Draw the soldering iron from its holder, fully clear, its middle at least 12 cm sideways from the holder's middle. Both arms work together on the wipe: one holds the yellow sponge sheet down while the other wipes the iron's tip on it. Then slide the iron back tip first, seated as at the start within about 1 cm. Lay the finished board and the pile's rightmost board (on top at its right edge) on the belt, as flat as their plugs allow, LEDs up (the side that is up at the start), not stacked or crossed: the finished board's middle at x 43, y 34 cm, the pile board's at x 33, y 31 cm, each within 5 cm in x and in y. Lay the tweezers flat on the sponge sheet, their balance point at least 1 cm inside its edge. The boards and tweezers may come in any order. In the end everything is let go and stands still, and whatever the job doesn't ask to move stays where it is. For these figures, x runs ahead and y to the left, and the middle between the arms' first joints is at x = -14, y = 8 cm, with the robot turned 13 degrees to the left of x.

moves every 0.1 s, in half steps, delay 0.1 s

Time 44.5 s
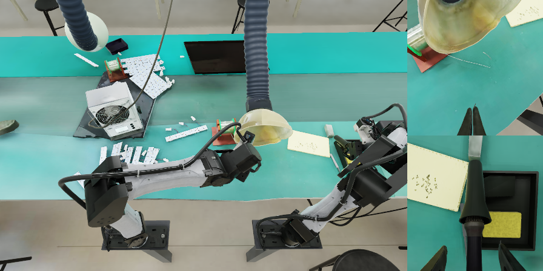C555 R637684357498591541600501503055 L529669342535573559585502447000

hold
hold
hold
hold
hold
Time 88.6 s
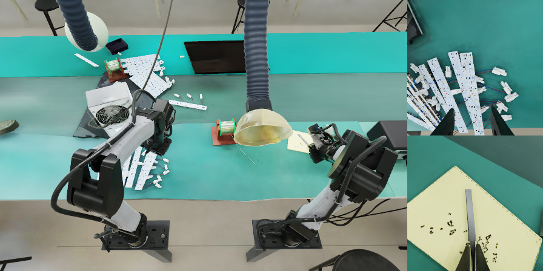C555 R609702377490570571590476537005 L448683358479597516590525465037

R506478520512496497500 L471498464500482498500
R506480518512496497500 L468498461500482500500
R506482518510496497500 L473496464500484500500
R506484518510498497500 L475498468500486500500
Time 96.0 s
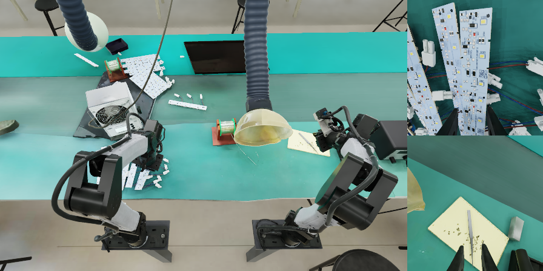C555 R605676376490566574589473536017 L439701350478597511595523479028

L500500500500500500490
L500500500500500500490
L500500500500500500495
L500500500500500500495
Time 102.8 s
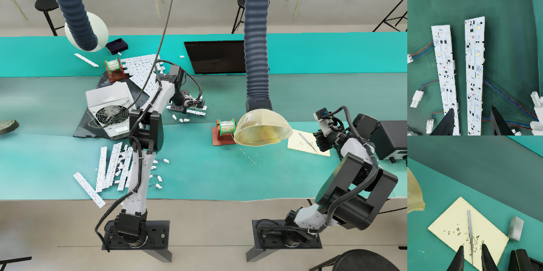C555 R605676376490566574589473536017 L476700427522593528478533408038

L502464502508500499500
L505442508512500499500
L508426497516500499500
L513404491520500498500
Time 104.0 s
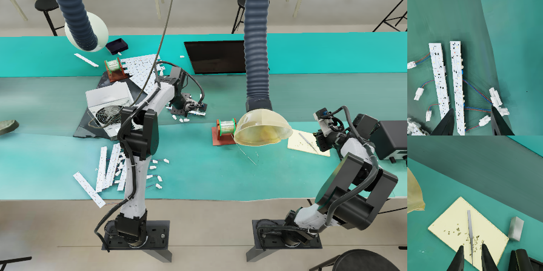C555 R605676376490566574589473536017 L478693415522593530478534409038

L507444489514498499500
L509446487512498499500
L509448487512500501500
L509450491512500501500
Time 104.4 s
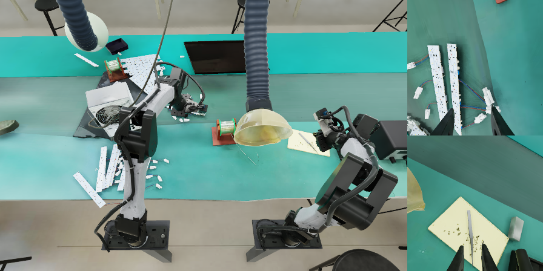C555 R605676376490566574589473536017 L479691413522593530479535409038

L508450497512500501500
L504452502512498499500
L504454502512498499500
L504454502512498499500
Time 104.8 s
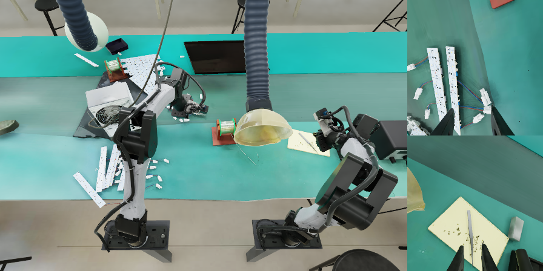C555 R605676376490566574589473536017 L479691412522593530479534409038

L504454502514500499500
L504458504512500499500
L502474502506500499500
L500496500
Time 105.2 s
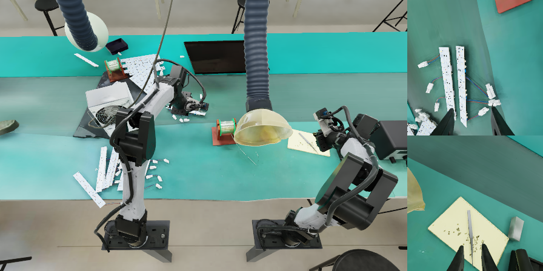C555 R605676376490566574589473536017 L480685412523591535479540411038

L498506500
L500506500
L500506500
L500504500
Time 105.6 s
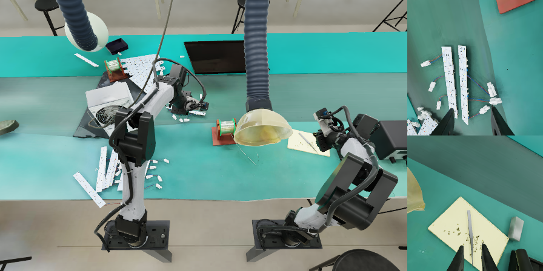C555 R605676376490566574589473536017 L480684412523591536479540411038

L500506500
L500504500
L500504500
L500504500
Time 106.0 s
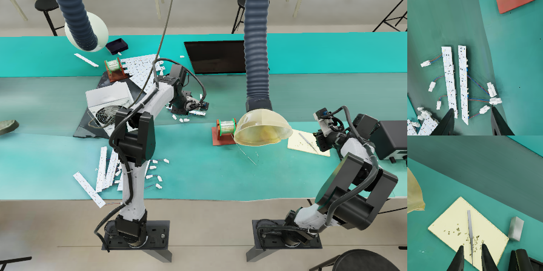C555 R605676376490566574589473536017 L480684412523591536479540411038

L500504500
L500504500
hold
hold
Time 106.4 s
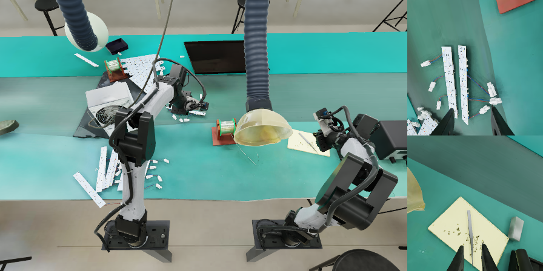C555 R605676376490566574589473536017 L480684412523591536479540411038

done
